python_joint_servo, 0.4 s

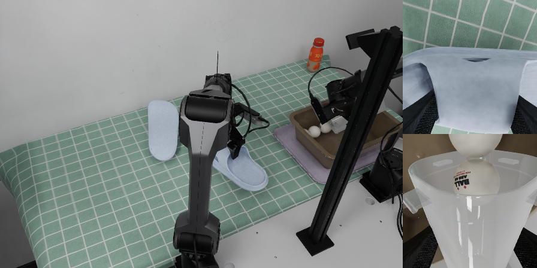R joints 31 82 -30 -50 64 -15, 209 -348 99, 21 -66 -72, 92 -10 37, 75. L joints -35 103 -70 -10 63 46, 254 81 92, -9 -9 -99, -96 -25 11, 66. Camera -393 477 872, 65 -32 -69, -44 -90 0
right.servo_j([0.534, 1.429, -0.529, -0.869, 1.117, -0.260])
right.gripper.move(0.075)
left.servo_j([-0.607, 1.794, -1.224, -0.182, 1.096, 0.800])
left.gripper.move(0.066)

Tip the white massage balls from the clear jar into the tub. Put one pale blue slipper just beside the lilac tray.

right.servo_j([0.476, 1.313, -0.525, -0.885, 1.190, -0.415])
right.gripper.move(0.034)
left.servo_j([-0.702, 1.915, -1.194, -0.168, 1.004, 0.931])
left.gripper.move(0.026)
